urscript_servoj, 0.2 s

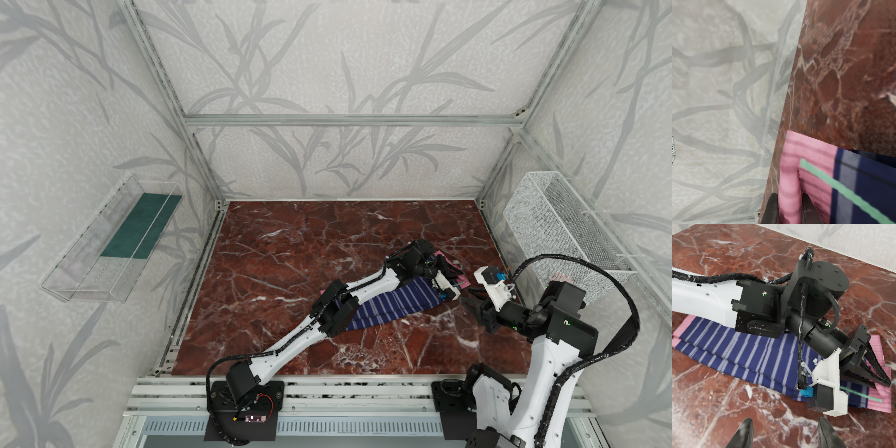R joints -37 43 51 -75 -54 -61, 187 -273 232, 67 51 -54, 59 -80 -1, 36. L joints -55 171 151 2 35 88, 345 -350 58, -3 -96 -26, -23 26 -94, 12. Camera -114 49 887, 63 1 -77, 1 -100 -1
servoj([-0.6414, 0.7555, 0.8892, -1.3035, -0.9420, -1.0704]) # right
rq_move(155) # right
servoj([-0.9565, 2.9880, 2.6329, 0.0310, 0.6129, 1.5420]) # left
rq_move(223) # left

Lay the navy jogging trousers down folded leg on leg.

rq_move(152) # right
servoj([-0.9566, 2.9781, 2.6177, 0.0284, 0.6029, 1.5443]) # left
rq_move(236) # left
